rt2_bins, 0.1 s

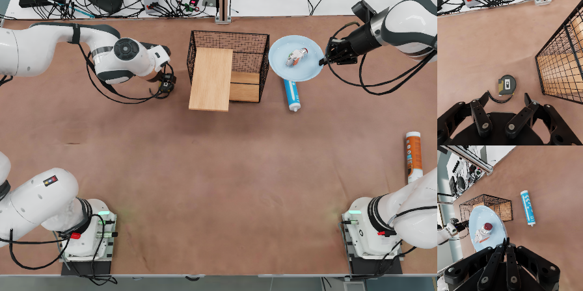R 465 -315 322, 10 53 -84, -15 -83 -54, 4. L 557 274 91, 33 -8 -94, -22 -98 1, 89. Camera -89 22 1038, 35 1 -94, -1 -100 -1

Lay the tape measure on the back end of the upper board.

0 128 128 128 128 128 128 255 128 127 126 128 128 128 0
